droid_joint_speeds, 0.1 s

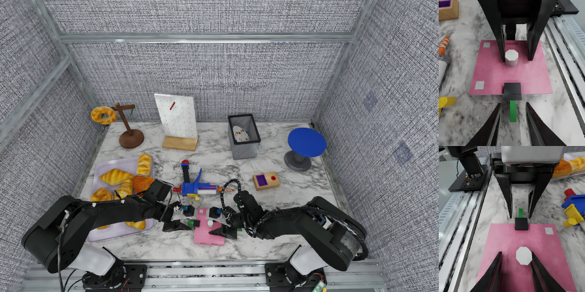R joints 43 85 18 26 -37 -27, 156 -22 46, 3 84 -54, 100 -5 -3, 42. L joints -32 86 29 -9 41 54, 170 67 37, -8 -73 -68, -100 10 2, 36. Camera -128 -44 878, 63 -1 -78, -1 -100 0

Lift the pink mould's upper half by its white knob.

[0.00, 0.01, 0.01, -0.01, -0.01, -0.01, 0.54, 0.00, 0.00, -0.02, 0.02, 0.01, -0.01, 0.61]
